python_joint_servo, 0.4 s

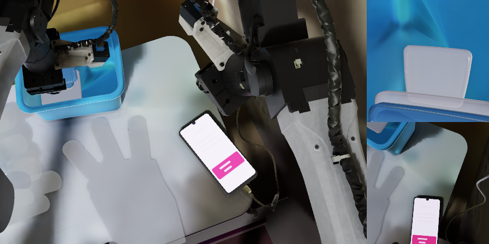R joints -3 76 84 -69 -14 -25, 306 -201 263, 47 22 -86, 44 -90 1, 45. L joints -22 140 131 -74 -3 73, 473 50 81, 15 -1 -99, -99 9 -15, 62. Camera 22 -67 878, 34 -11 -93, -27 -96 1
right.servo_j([-0.044, 1.333, 1.458, -1.206, -0.246, -0.435])
right.gripper.move(0.045)
left.servo_j([-0.380, 2.436, 2.293, -1.287, -0.045, 1.283])
left.gripper.move(0.062)

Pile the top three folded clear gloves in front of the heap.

left.servo_j([-0.395, 2.287, 2.279, -1.335, -0.076, 1.275])
left.gripper.move(0.057)
